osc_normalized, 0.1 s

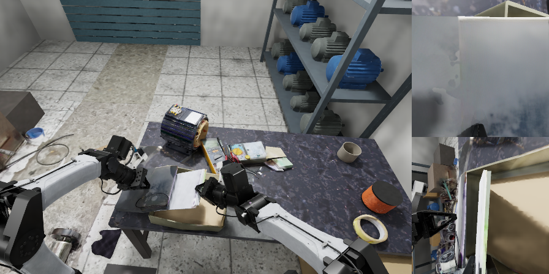R 290 -51 144, 47 68 -56, -7 -61 -79, 11. L 329 143 86, 15 -48 -86, -12 -88 47, 0. Camera -71 -63 801, 67 -1 -74, 2 -100 2

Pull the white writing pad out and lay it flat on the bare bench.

[0.000, -0.007, -0.009, -0.010, 0.007, -0.007, 1.00, 0.000, 0.000, 0.000, 0.000, 0.000, 0.000, 1.00]
